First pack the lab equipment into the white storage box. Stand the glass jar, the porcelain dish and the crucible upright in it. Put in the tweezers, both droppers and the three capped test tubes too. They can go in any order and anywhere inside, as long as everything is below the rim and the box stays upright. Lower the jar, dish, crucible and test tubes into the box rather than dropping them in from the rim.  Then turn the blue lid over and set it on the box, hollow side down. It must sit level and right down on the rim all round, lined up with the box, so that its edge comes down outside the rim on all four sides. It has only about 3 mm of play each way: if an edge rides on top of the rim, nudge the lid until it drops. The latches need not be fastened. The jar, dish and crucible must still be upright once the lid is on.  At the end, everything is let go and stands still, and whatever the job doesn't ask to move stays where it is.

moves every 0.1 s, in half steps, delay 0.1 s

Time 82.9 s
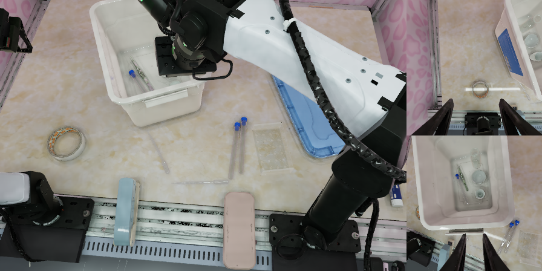C565 R491618341479589539597516517026 L406611350503594533600500491070

R576500440501532492500
R575506444502532494500
R574516446502532494500
R571520447502532494500
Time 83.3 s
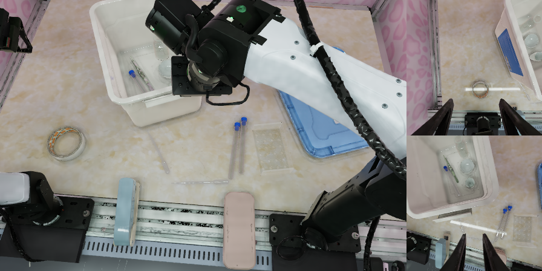C565 R499621331485591539599513506026 L406611350503594533600500491070

R565522451502530494500
R562526454502530494500
R561530456504530495500
R560534460504528495500
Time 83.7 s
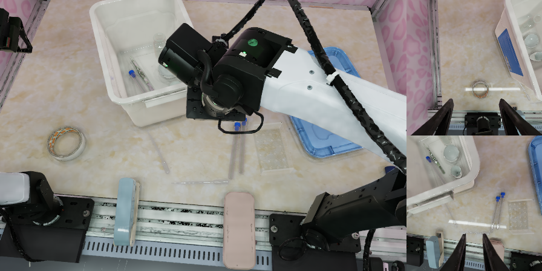C565 R507628323492593537599510496026 L406611350503594533600500491070

R556536464505528498500
R551538469506526500500
R542544476506524500500
R535550482508522501500
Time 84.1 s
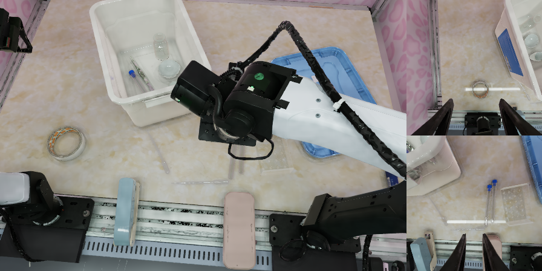C565 R513637315497594535599508487026 L406611350503594533600500491070

R528554496507516499500
R521552506507510499500
R514542512508508497500
R511530515508506497500
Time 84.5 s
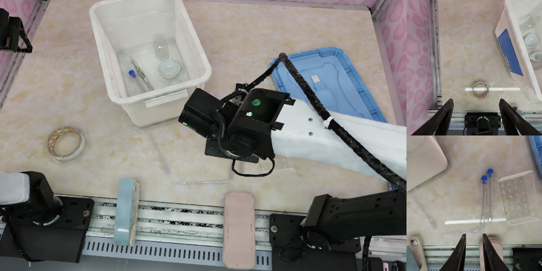C565 R515646313498594534599507484026 L406611350503594533600500491070

R515526510507506494500
R523524507504504491500
R528522505502504490500
R529518503501504487500
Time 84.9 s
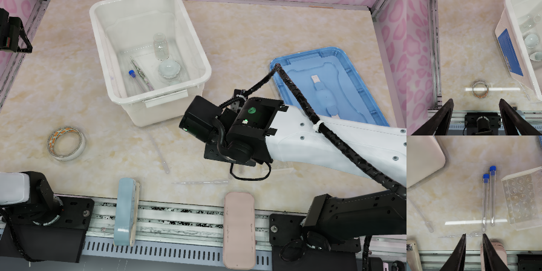C565 R515651313498594534598508484026 L406611350503594533600500491070

R530516501501504487500
R529518499499502487500
R530518499499502487500
R529516499499502487500
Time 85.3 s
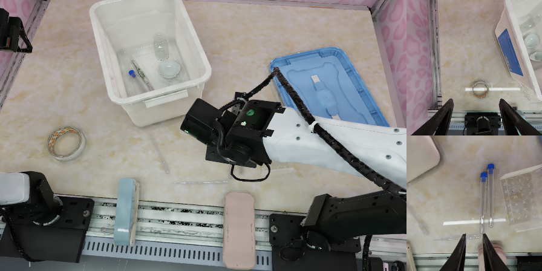C565 R516654313500594533599505484026 L406611350503594533600500491070

R526512500500502489500
R523506501502502490500
R523504501501502492500
R523502501501502492500
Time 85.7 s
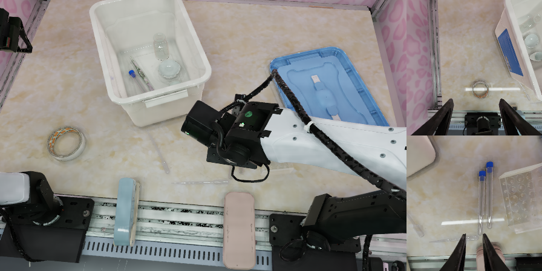C565 R517655313501594533599504484026 L406611350503594533600500491070

R523502501501502492500
R522500500501502492500
R520500499501502492500
R517498500503502493500
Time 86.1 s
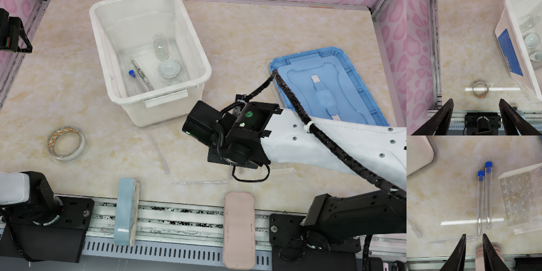C565 R518656313502595532599503484026 L406611350503594533600500491070

R515498500502502494500
R510498502
R506496502
R501496503
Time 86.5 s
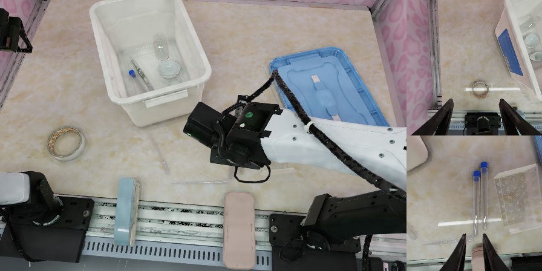C565 R520656313505594533599500484026 L406611350503594533600500491070

R499496502
hold
hold
hold
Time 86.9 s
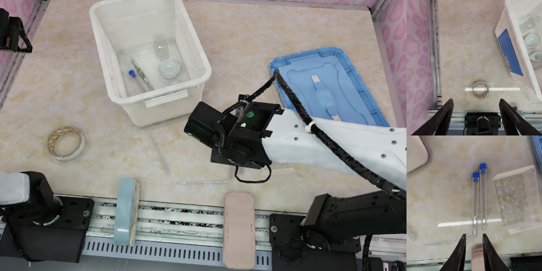C565 R520656313505594533599500484026 L406611350503594533600500491070

R483512506503502508506
R468526511507504514506
R465552512509502515500
R465570512508502512500
R477576510504500506500
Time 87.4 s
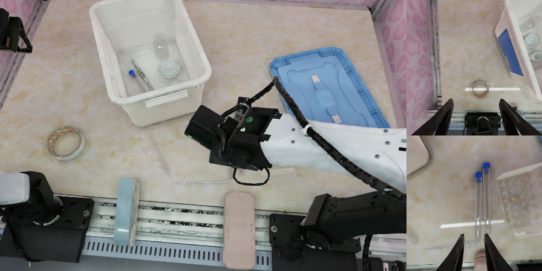C565 R519662314503594535598504482031 L406611350503594533600500491070

R481572510500500504500
R488554508501500503500
R494544504498500499500
R499528502
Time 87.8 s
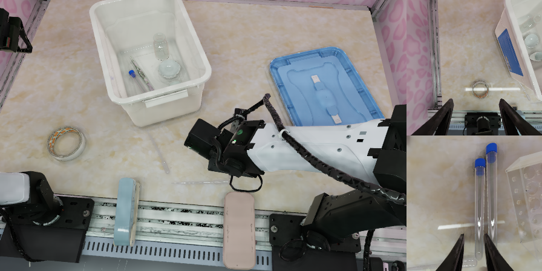C565 R519671314504594535598502482031 L406611350503594533600500491070

R502520501498500499500
R501514498
R498512499
R496512498
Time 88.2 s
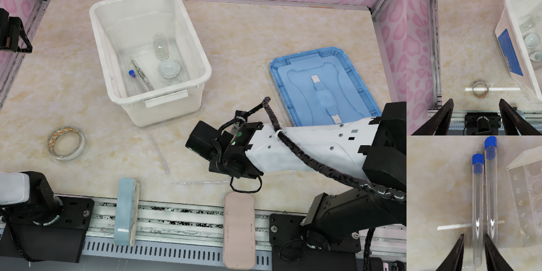C565 R519672314505594534598502482031 L406611350503594533600500491070

R496512500
R498512499
R498512499
R498514499
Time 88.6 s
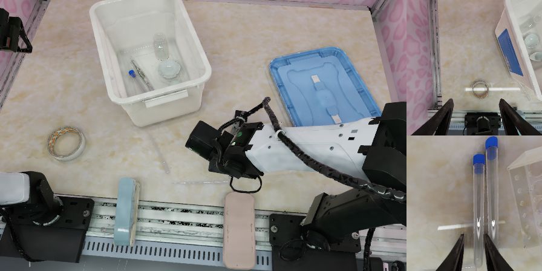C565 R519673314504594535598502482031 L406611350503594533600500491070

R499514497497498497500
R501512498497498497469
R500506500498498499469
R496502500499500502487
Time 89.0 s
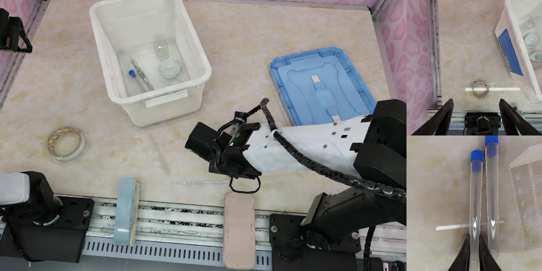C565 R519674314506594534598500482013 L406611350503594533600500491070

R496502498497500501488
R496502498497500501488
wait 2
R496496500499500502490
R493490501502500505490
R492456503
R492420503502500505490
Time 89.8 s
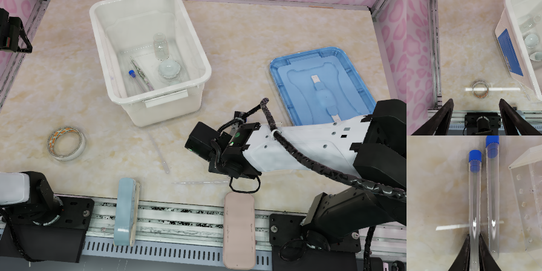C565 R519674314506594534598500482013 L406611350503594533600500491070

R501380507502498501490
R515360506500496494490
R527370507496492483490
R537386509491488475490
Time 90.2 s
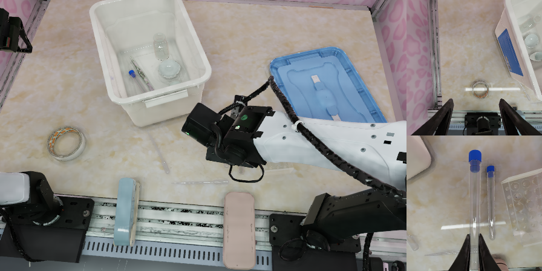C565 R517655317503593536598503483013 L406611350503594533600500491070

R526392521494488478490
R512388535497488486490
R495390543501486492490
R487390549504486495490
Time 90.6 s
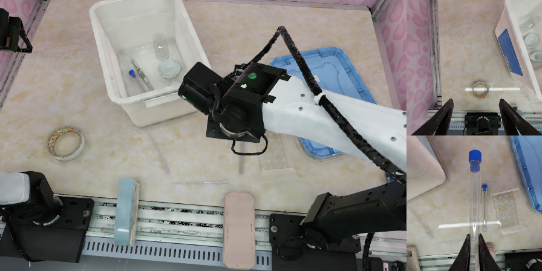C565 R517640323506593536599499486013 L406611350503594533600500491070

R477402551505484498490
R470410553506484502490
R466428551504484502490
R459440548503484503490
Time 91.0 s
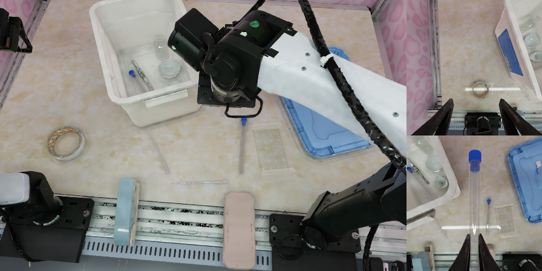C565 R512625333503592540600501491013 L406611350503594533600500491070

R453454546501482503490
R449464546498482504490
R447470545498482504490
R444472546500482504490
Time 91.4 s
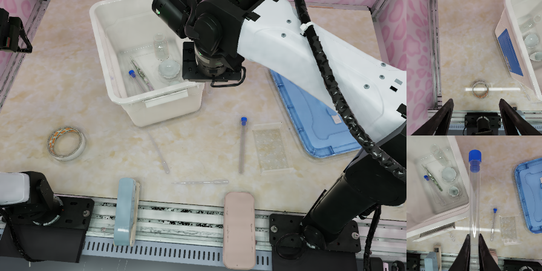C565 R503619344498592540600502499013 L406611350503594533600500491070

R443478544500480504490
R441482543500482504490
R459484526500486504490
R463488522502488505490
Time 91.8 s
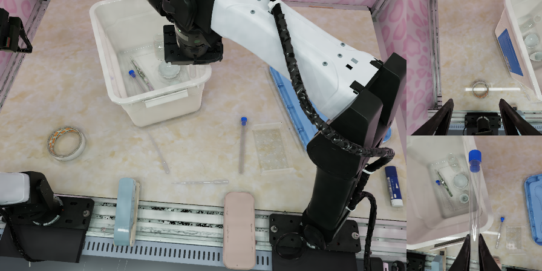C565 R494618352495592540600503507013 L406611350503594533600500491070

R466488519502488505490
R462486524504490506490
R465488522504490506490
R474494515502494505490
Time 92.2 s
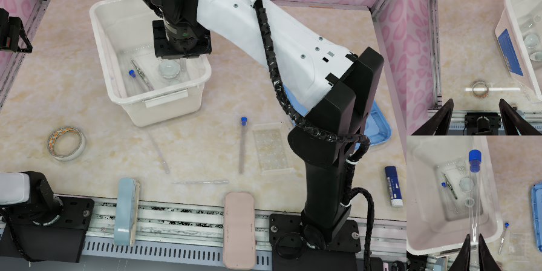C565 R489620356493592539599503511013 L406611350503594533600500491070

R479494513502496505490
R482492512504498506490
R481492514504498506490
R481492514504498506490
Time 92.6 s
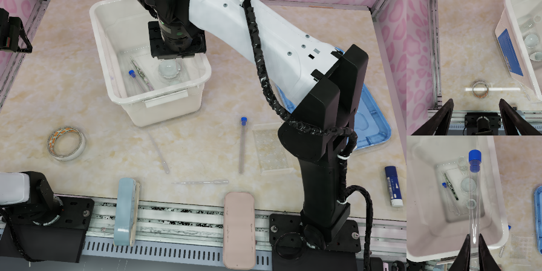C565 R488622357493592538599502512013 L406611350503594533600500491070

R480490518506498507490
R481490516506498507490
R484484513506498507490
R485480511508498507490
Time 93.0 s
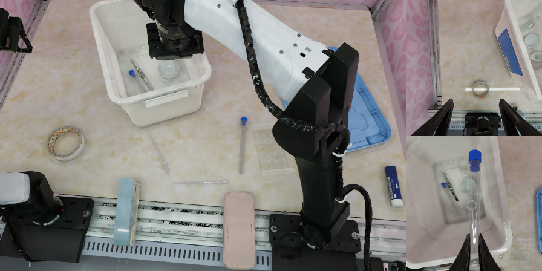C565 R487624358494592538599501512013 L406611350503594533600500491070

R488476508508498507490
R489476506508498507490
R489478506506498507490
R489478506506500507490
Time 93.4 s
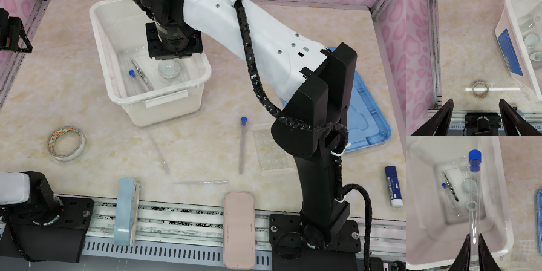C565 R486624359493592538599502513013 L406611350503594533600500491070

R491478505506500507490
R492486503504500506490
R496492500
R498494499
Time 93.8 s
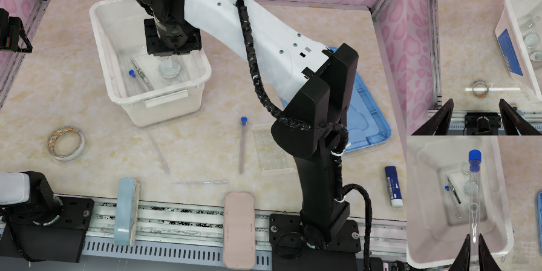C565 R485622360491591540599504513013 L406611350503594533600500491070

R499494497
R499496497
R500496496
R501496498
R502496496
R503496497
R503496497
R503496497
R503496497
R503498499
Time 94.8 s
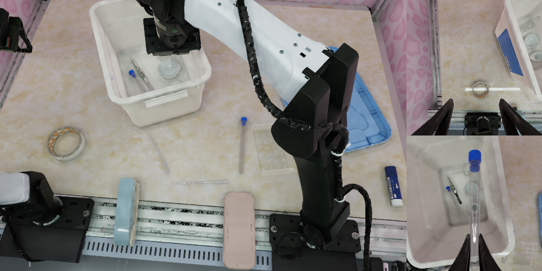C565 R485622360490591540599505513013 L406611350503594533600500491070

R503498499
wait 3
R486514507500496500490
R471526514500492500490
R457548521498490499490
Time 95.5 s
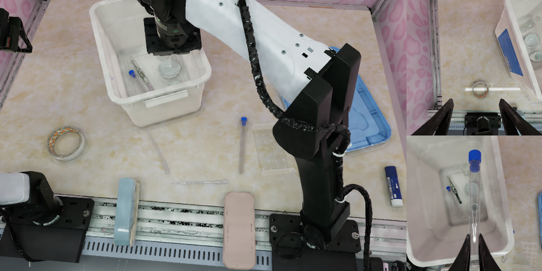C565 R485621360489591541599506513013 L406611350503594533600500491070

R447570528497486497490
R440592532494484493490
R436598530495484491490
R436592530496484494490
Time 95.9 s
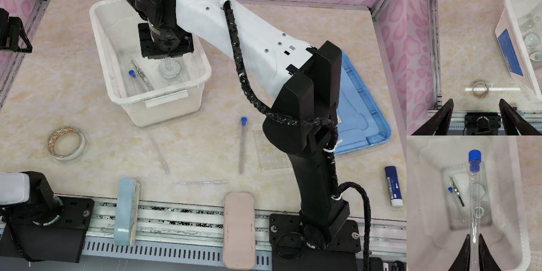C565 R479631363489592538598504517013 L406611350503594533600500491070

R437586528498482495490
R439584527499484497490
R443588529499484497490
R446592528499484497490
